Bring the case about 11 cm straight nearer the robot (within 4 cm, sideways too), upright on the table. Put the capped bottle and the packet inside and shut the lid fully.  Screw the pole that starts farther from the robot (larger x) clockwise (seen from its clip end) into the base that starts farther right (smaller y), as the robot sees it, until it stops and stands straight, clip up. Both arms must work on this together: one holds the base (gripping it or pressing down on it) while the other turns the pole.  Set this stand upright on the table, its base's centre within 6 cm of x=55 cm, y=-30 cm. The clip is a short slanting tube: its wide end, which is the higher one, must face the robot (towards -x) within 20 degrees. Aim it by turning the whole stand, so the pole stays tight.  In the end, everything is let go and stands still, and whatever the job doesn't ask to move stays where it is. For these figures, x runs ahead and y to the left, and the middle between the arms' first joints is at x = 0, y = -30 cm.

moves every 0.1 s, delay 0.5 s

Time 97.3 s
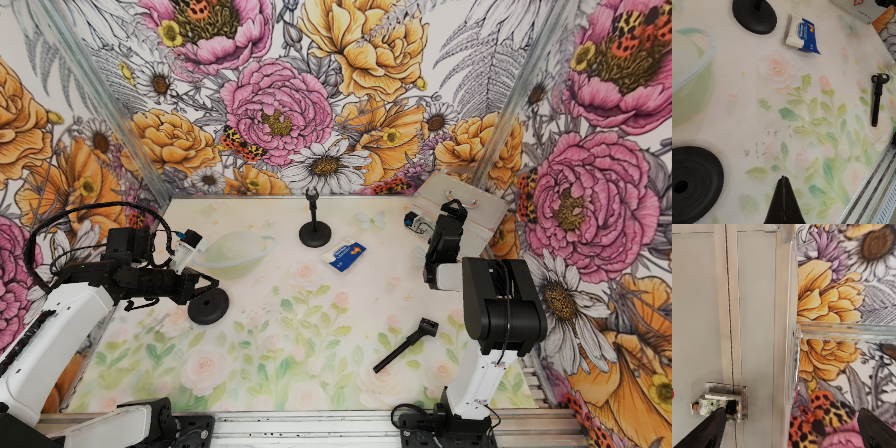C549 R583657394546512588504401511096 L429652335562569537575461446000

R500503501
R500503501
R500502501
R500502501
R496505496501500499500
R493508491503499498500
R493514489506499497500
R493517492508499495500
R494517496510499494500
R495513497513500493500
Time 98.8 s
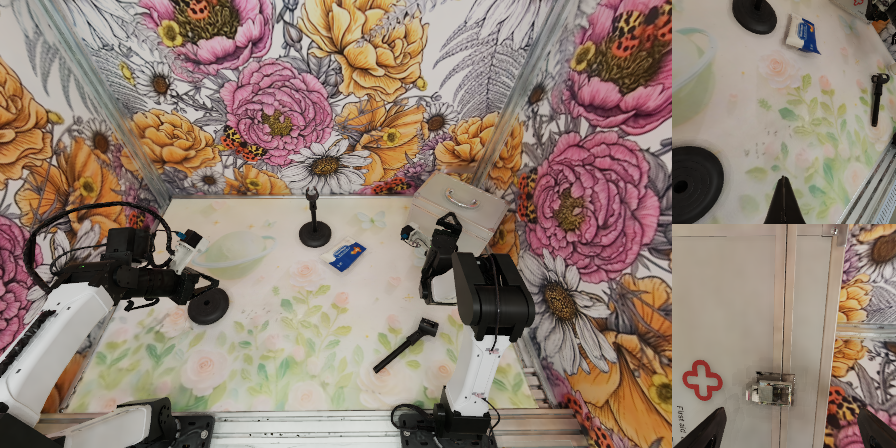C549 R582668391545506589501400506096 L429652335562569537575461446000

R510497513
R508500509
R504501507
R502501505
R501501504
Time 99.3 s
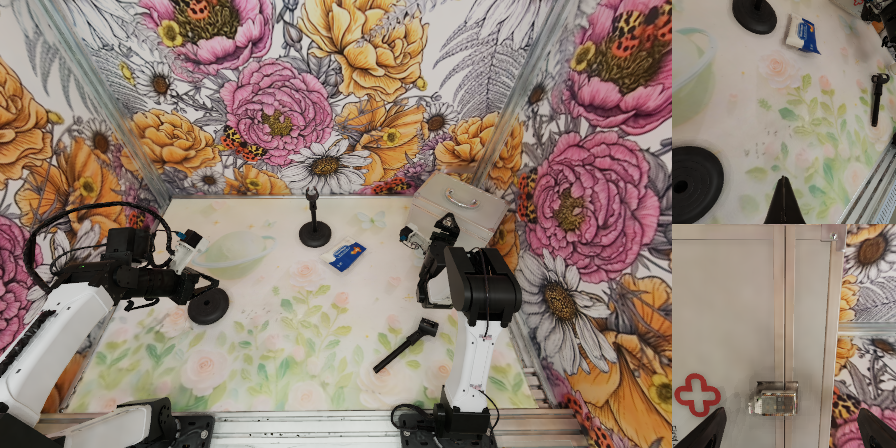C549 R582666393545498590499400498096 L429652335562569537575461446000

R501497504
R502493504
R502490503
R501487503
R501483501501501498500
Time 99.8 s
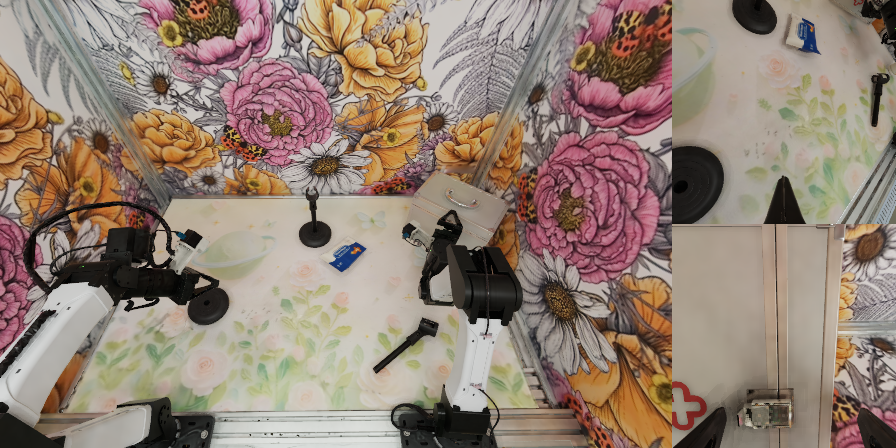C549 R584666394544497590499400497096 L429652335562569537575461446000

R500478500504501497500
R499477499505501497500
R498477498505501497500
R498476497506501497500
R499475495506501497500
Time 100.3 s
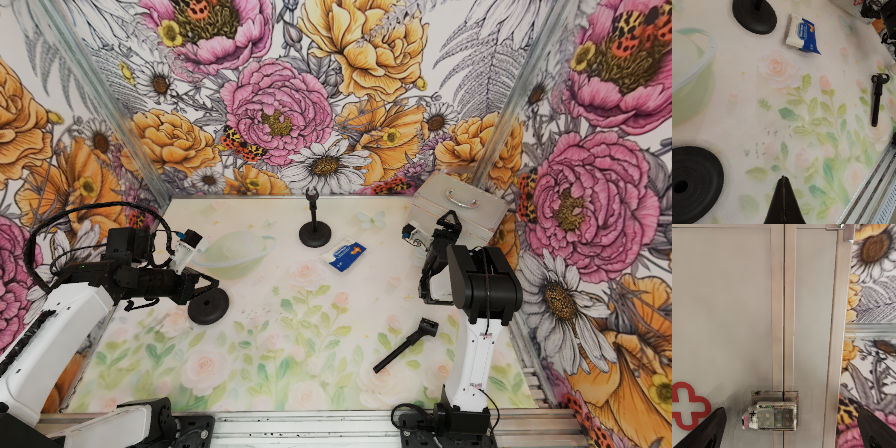C549 R584666395544499590498400499096 L429652335562569537575461446000

R498477494506501498500
R497479492504501498500
R496481492504501499500
R495482492503501499500
R496483494503501499500
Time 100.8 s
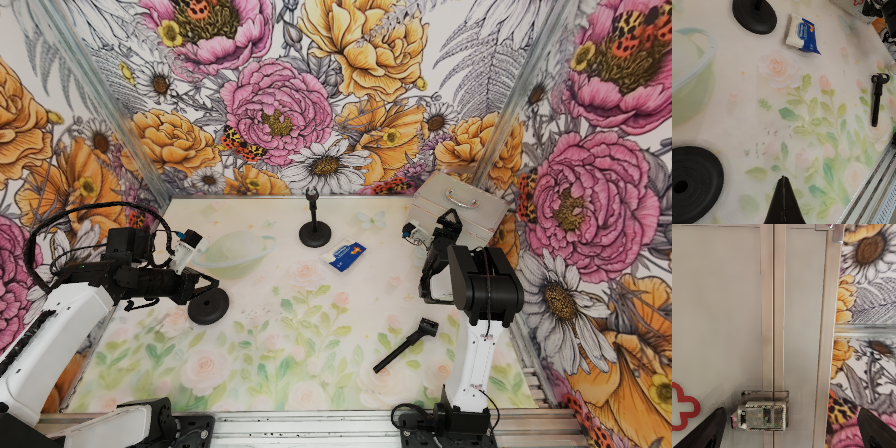C549 R584664395544496590496400498096 L429652335562569537575461446000

R497484495503501499500
R498484496503501499500
R498484497503501499500
R498484497504501499500
R499485497504501499500
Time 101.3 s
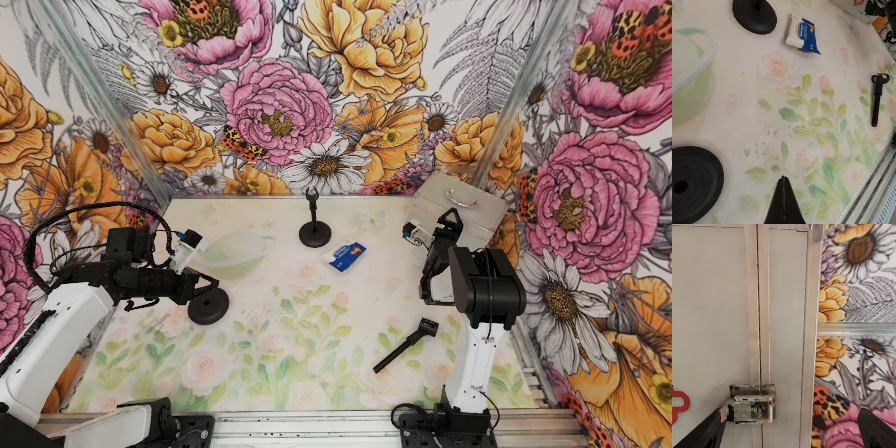C549 R583662393544495590496400497096 L429652335562569537575461446000

R499487498504501499500
R500488499504501499500
R501488500504501500500
R501489500504500500500
R501489500504500500500
